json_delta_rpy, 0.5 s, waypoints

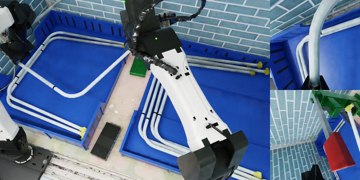R 414 5 378, 77 44 -46, -36 -30 -88, 0. L 299 455 166, -21 39 -90, 90 -29 -33, 13. Camera -63 -160 800, 50 17 -85, 29 -96 -1

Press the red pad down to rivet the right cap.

{"right": {"position": {"x": 0.1, "y": 0.1, "z": 1.3}, "rotation": {"roll": 0.1, "pitch": -0.1, "yaw": 0.0}}, "left": {"position": {"x": -3.0, "y": 1.6, "z": 3.6}, "rotation": {"roll": 0.8, "pitch": 0.5, "yaw": 0.0}, "grip": 0.00}}
